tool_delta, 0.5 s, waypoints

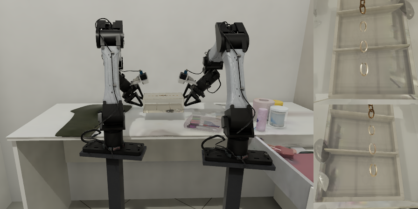R 141 266 1062, -68 71 14, 1 -19 98, 83. L -76 270 1065, 70 70 12, -1 19 -98, 82. Camera 363, 0 26 96, 100 0 0

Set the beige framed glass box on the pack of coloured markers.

R530484487500512500499 L559504517494513504499
